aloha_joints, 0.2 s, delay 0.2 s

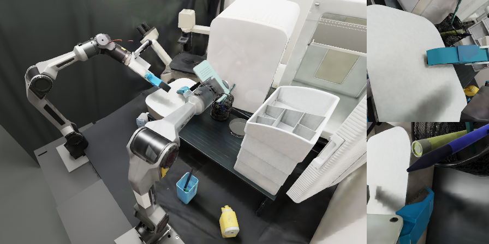R joints 10 94 -84 37 58 137, 408 -51 207, 39 56 -73, 5 -81 -59, 95. L joints -9 87 -85 -43 60 148, 373 26 241, 44 -72 -53, -39 -69 61, 122. Camera -99 -497 789, 51 47 -72, 68 -73 0
[-0.162, 1.511, -1.489, -0.750, 1.050, 2.584, 1.00, 0.178, 1.638, -1.462, 0.654, 1.009, 2.382, 0.78]

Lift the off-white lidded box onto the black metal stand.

[-0.169, 1.516, -1.487, -0.752, 1.060, 2.575, 0.98, 0.177, 1.639, -1.462, 0.655, 1.008, 2.377, 0.77]
